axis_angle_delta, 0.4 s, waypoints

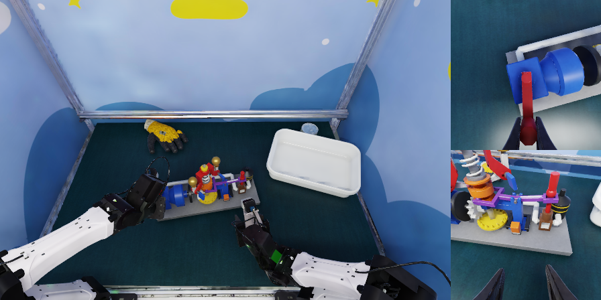R 243 -122 94, 87 28 -41, 30 -95 -1, 43. L 278 167 118, 57 -4 -82, -10 -100 -2, 16. Camera -125 -58 883, 64 -1 -77, -1 -100 0

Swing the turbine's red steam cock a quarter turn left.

right position: 0.0 0.0 0.0; rotation: 0.66 -0.73 -0.16 0.1; gripper: 4.3
left position: 0.1 -1.1 0.1; rotation: -0.06 0.01 1.00 15.2; gripper: 0.0
